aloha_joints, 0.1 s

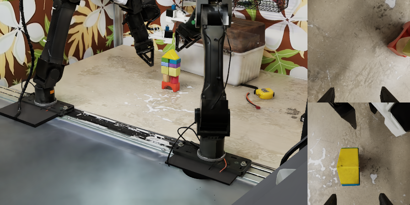R joints 31 122 118 -67 -23 -53, 377 7 166, 2 49 -87, 100 -4 0, 53. L joints -16 109 82 -46 13 36, 396 156 81, 20 -27 -94, -81 -59 0, 54. Camera -898 -725 592, 76 51 -40, 56 -83 0
[-0.285, 1.910, 1.437, -0.801, 0.218, 0.632, 0.56, 0.539, 2.131, 2.062, -1.175, -0.405, -0.922, 0.55]

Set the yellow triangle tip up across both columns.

[-0.285, 1.910, 1.437, -0.801, 0.218, 0.632, 0.56, 0.525, 2.074, 2.035, -1.213, -0.425, -0.959, 0.57]
